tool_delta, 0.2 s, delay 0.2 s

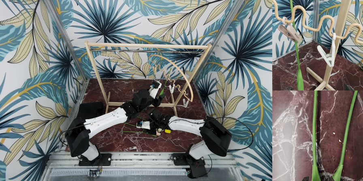R 78 830 288, -54 84 1, 2 -1 100, 21. L 158 550 421, 74 17 65, 67 -8 -74, 57. Camera 879, 2 78 62, 100 -2 0

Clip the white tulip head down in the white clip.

R501496537502500497499 L500500500500500500501
